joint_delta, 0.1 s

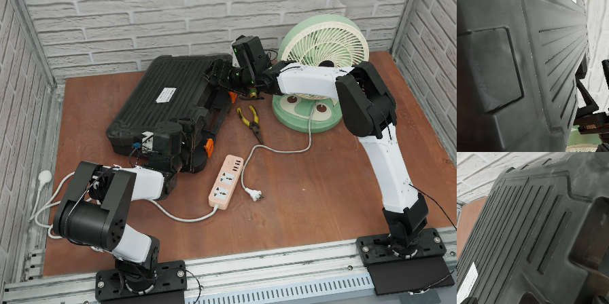R joints 37 126 100 -6 1 46, 506 63 151, 68 49 -55, 9 -80 -59, 72. L joints -24 71 19 27 -3 -91, 322 165 127, 85 -33 -41, 39 -15 91, 89. Camera -449 174 993, 63 -9 -77, -14 -99 0

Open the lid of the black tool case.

R509482500526479498498 L538495527496535516500
